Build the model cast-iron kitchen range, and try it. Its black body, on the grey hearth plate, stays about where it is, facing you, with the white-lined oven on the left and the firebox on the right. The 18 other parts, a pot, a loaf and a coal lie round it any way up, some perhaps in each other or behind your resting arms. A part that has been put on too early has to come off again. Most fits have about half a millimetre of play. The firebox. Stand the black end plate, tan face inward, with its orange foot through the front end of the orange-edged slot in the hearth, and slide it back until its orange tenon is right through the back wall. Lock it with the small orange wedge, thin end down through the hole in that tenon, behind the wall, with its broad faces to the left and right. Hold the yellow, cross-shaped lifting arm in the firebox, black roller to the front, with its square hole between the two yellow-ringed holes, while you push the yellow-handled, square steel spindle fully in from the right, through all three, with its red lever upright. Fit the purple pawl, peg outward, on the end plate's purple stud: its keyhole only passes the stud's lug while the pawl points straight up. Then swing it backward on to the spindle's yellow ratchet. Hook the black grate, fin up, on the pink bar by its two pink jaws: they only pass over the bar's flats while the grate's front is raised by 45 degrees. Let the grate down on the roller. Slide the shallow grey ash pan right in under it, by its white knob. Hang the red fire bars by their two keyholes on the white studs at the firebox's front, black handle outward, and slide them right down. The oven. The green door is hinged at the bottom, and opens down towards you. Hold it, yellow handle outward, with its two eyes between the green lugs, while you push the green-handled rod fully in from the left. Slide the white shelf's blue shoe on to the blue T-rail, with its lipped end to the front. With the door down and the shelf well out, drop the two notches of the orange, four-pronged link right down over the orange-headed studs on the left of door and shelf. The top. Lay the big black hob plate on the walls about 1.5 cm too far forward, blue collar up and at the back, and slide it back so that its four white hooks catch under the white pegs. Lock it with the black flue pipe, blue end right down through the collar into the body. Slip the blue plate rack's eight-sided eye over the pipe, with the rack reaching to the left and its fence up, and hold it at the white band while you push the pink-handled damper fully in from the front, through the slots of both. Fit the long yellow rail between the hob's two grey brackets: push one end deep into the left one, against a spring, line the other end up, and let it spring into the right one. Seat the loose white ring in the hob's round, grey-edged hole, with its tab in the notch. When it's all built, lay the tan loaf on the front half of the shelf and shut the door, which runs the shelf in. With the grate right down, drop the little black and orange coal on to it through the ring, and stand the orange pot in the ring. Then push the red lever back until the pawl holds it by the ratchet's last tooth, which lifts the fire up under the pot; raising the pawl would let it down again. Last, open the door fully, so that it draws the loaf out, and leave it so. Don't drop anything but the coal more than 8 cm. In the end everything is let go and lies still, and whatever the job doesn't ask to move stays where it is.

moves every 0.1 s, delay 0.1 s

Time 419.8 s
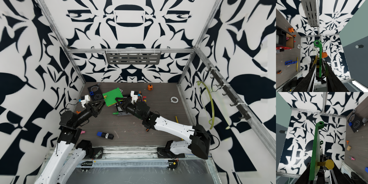C551 R467639343416493554500599514030 L449636339573485567498402481027

L506497507500500500500
L506497506
L506496505500501500500
L507495505
L505494504
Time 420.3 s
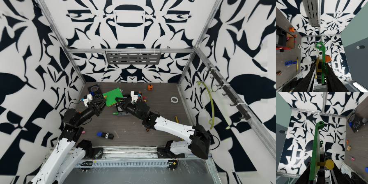C551 R467639343416493554500599514030 L452638341573487567498401483027

L503493503
L500493502
L500493501
L500493500
L500494500
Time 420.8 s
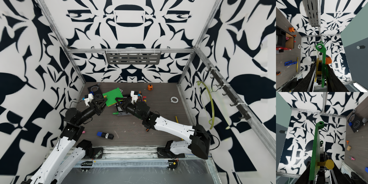C551 R467639343416493554500599514030 L453637342573487567498401483027

L500495500
L500497500
hold
hold
L500500500499501500473
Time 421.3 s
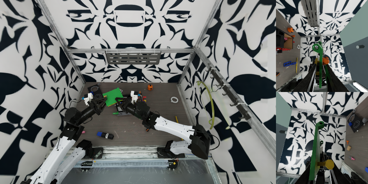C551 R467639343416493554500599514030 L453636342573486567498402482027

L500501500499501500473
L500501500499501500489
L500502500500500500495
L500502500500500500495
L500502500500500500495
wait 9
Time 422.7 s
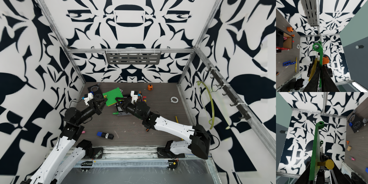C551 R467639343416492554500599514030 L453636342573486566497402482006

hold
hold
hold
R500501500499500500514
R500501500499500500512
R500501500499500500511
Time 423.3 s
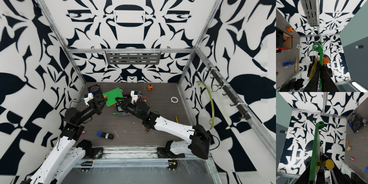C551 R467639343416492554500599514036 L453636342573486566497402482006

hold
L500497499
L500497499
L500497499
L500497500
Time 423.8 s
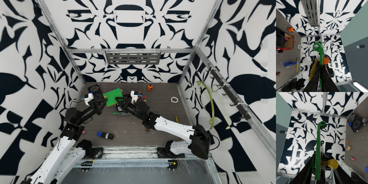C551 R467639343416493554500599514041 L453637342573486567498402482006

L500497500
L500496500
L500496499
L500496499
L500496499
L500496499
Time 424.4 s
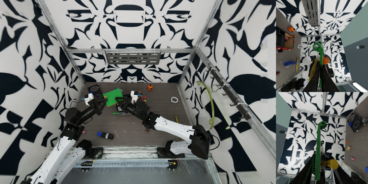C551 R467639343416493554500599514041 L453637342573487567497401483006

L500496500
L500497500
hold
hold
hold
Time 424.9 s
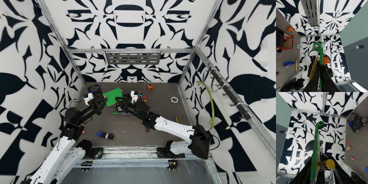C551 R467639343416493554500599514041 L453636342573486566497402483006

R508505495499500498511 L507510506494504507495
R516512490497500496511 L514519512487508514495
R532498487495503505507 L520518520487509514495
R544481486493506516500 L522518523488508511495
R545491493491508519500 L515517513492506507495
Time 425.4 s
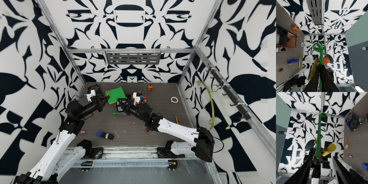C551 R473640340417494555500599511052 L457637348577499564505400492006

R541509501490510517500 L509513503496504504495
R525529509490508508500 L503502495501503502495
R513537513491507501500 L503499495502503501495
R507521512495505500500 L503499495502503501495
R505508509498504501500 L503499495502503501495
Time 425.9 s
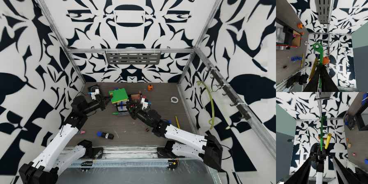C551 R483646338422492562489599500052 L459641351578506562508400500006

R504501507500503502500 L502499496502502501495
R504500506500503502500 L502499497
R504501506
R503502506
R503502505
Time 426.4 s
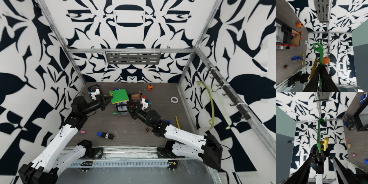C551 R484647339423491563488599499052 L460641350580506560509400497006

R501502503
hold
hold
hold
hold
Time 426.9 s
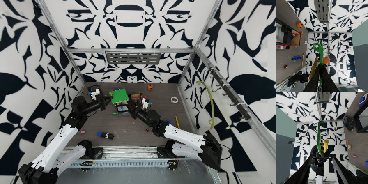C551 R484647340424491564487599499052 L460641350580506560509400497006

hold
R495501504
R491500508
R489499510501499500500
R492492507
R493483505503498503500
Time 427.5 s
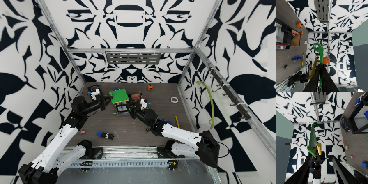C551 R482652343424495565491600497052 L460641350580506560509400497006

R493478503504498504500
R491478504504497504500
R490482504503497504500
R490484505503497503500
R492484504503498503500
